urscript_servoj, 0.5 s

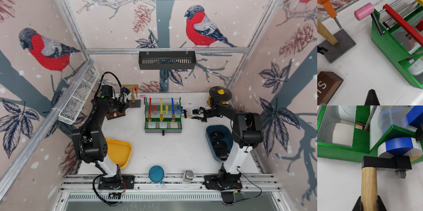R joints -1 108 71 -33 -47 -92, 400 -189 87, 24 73 -64, 93 0 36, 17. L joints 6 94 82 -46 29 38, 413 272 193, 51 -43 -75, -64 -77 1, 0. Camera -150 55 848, 66 1 -75, 0 -100 -1
servoj([-0.0221, 1.8800, 1.2460, -0.5818, -0.8170, -1.6012]) # right
rq_move(208) # right
servoj([0.1088, 1.6456, 1.4354, -0.8096, 0.5050, 0.6629]) # left
rq_move(255) # left

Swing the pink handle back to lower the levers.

servoj([-0.0237, 1.8786, 1.3732, -0.7293, -0.8310, -1.6019]) # right
rq_move(247) # right
